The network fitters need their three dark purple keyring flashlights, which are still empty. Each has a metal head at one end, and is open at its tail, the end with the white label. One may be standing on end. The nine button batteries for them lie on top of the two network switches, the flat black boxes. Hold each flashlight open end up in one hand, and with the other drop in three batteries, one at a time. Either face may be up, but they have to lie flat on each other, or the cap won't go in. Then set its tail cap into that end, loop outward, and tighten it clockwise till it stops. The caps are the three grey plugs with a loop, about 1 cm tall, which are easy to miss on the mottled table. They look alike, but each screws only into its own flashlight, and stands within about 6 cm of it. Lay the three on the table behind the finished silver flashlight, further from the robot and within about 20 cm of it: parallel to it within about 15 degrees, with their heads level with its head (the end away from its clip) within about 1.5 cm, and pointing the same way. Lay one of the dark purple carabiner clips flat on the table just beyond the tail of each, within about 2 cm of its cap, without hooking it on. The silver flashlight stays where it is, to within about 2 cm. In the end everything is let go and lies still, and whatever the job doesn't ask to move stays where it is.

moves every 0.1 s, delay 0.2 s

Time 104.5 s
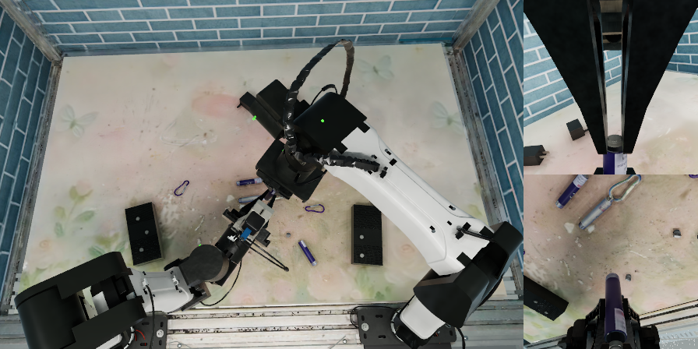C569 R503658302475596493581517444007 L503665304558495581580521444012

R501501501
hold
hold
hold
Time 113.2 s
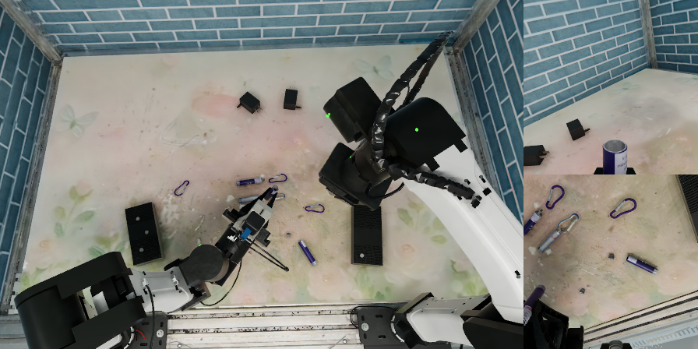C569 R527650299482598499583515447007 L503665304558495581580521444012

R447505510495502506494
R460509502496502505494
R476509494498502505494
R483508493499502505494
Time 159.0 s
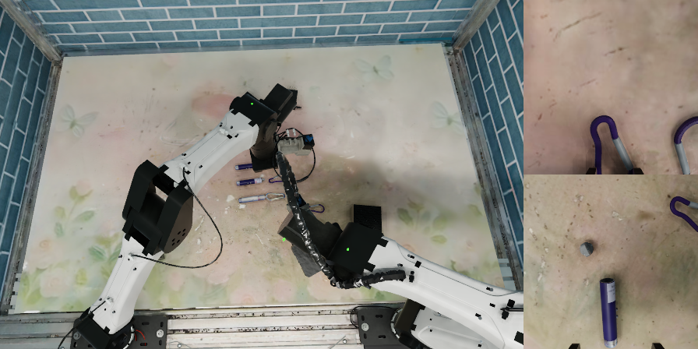C569 R523692281490597521588498548040 L501706335514599501514499401020

L500498501501500500513
L500498501501500500511
L500498501
L500498501
L500498501
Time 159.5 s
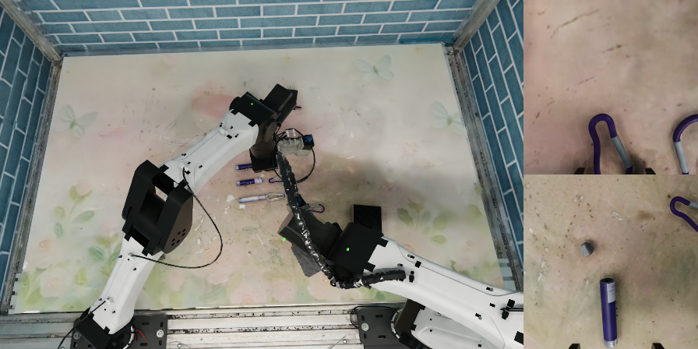C569 R523692281490597521588498548040 L501706335514599501514499401032

L501489501
L501481501
L492471497500493499500
L483465494500485499500
L465469484499472500500
L452477480497461501500
L444486480497453501495
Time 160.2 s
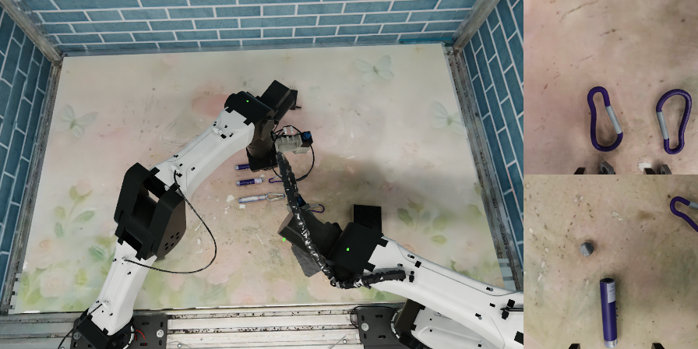C569 R523692281490597521588498548040 L498699332514599502520499402032

L446490486499449501495
L447493486499447500495
L449494485500447500500
L447496484499447500500
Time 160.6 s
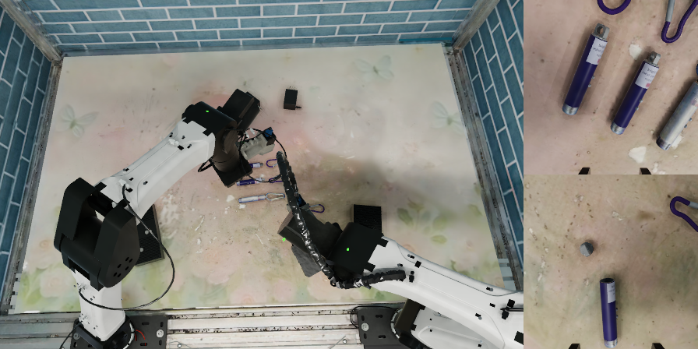C569 R523692281490597521588498548040 L479692321509600501559496419027

L447498484499447501500
L446502483498447501500
L445506482498446502500
L444509480497447502500
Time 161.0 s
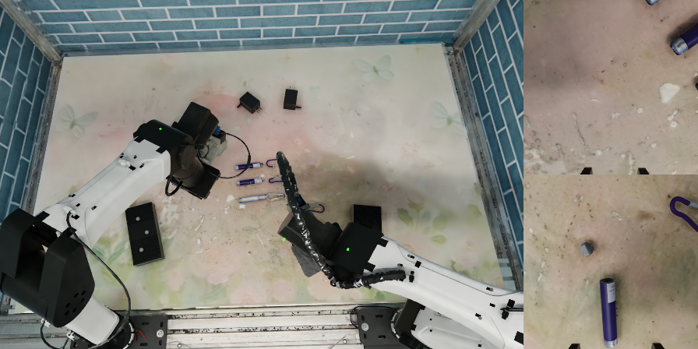C569 R523692281490597521588498548040 L461690312507600503591495458025

L444510480497447503500
L445511481497449503500
L445512480497450503500
L452512483497456503500
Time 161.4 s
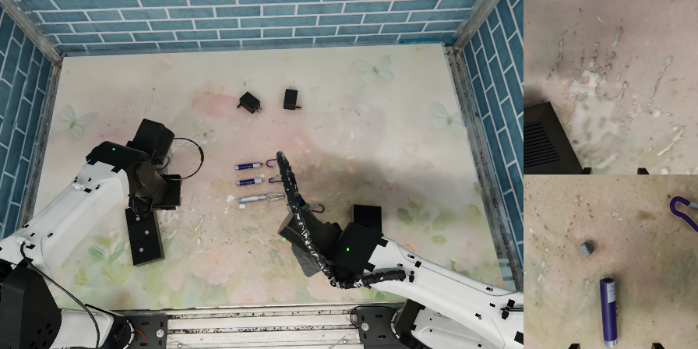C569 R523692281490597521588498548040 L442691303504600502599496509025

L459511485497461503500
L476508493498475502500
L488506497498486501500
L496504501499493501500
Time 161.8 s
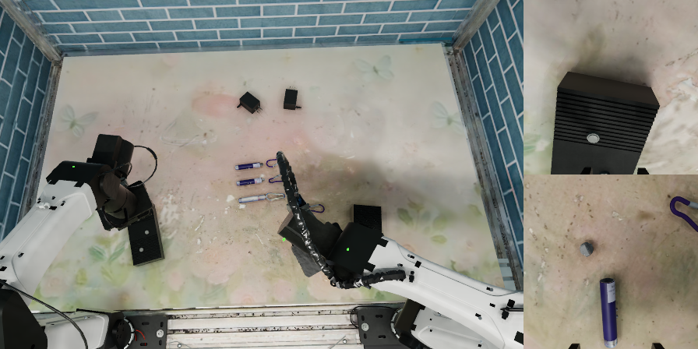C569 R523692281490597521588498548040 L427693297502600501586498551025

L498504501499496501500
L498504501499497501500
L498504500
L498504500
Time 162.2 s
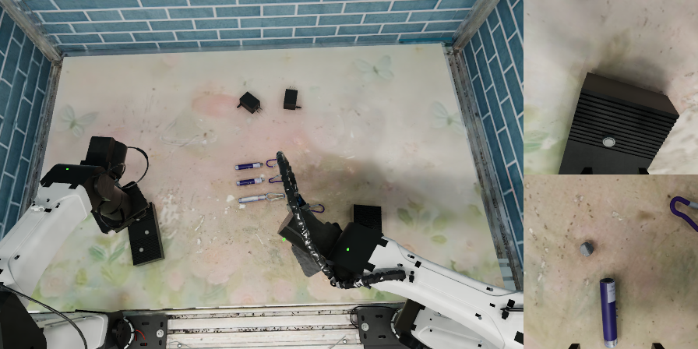C569 R523692281490597521588498548040 L426694297501600501582498557025

L498504500
L499504499
L499504499
L500502499
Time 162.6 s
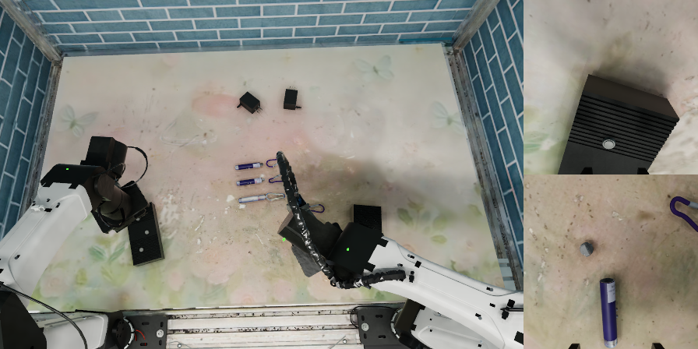C569 R523692281490597521588498548040 L426694297501600501581499558025

L500501500
hold
hold
hold
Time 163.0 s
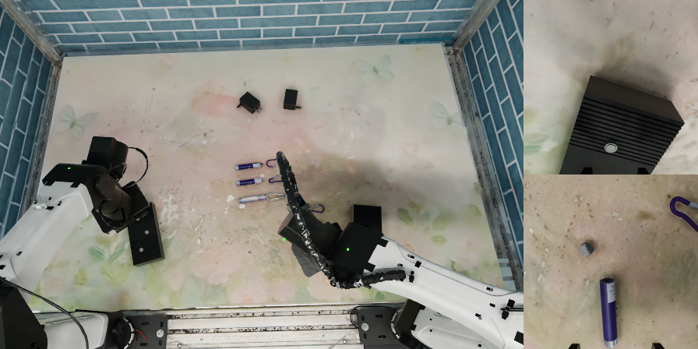C569 R523692281490597522588498548040 L425695297500600500581500558025

hold
R498511500500499500500 L500510498
R497520499 L500519496
R498521499 L500519496
R498525498499498499500 L500511500
R497523500 L501502505
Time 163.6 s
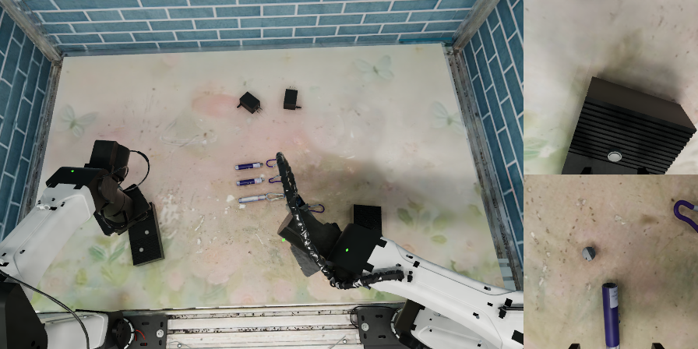C569 R523694281490597522587498548040 L425698295500600499581501558025

R497523500 L500501504
R497521499 L500501504
R497517499 L501501504
R497516500 L501501504
